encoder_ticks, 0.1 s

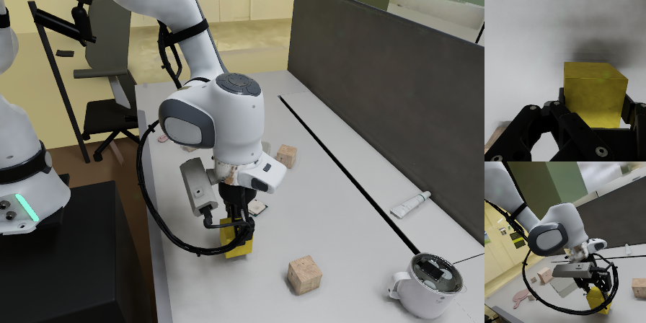R joints -10 23 -13 -142 18 163 -39, 416 -201 71, -3 0 -100, 1 100 0, 60. Camera 283 -641 607, 25 76 -60, 95 -31 1
1939,2314,1902,436,2256,3905,1600,60

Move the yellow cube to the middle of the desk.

1908,2300,1936,397,2284,3953,1557,20
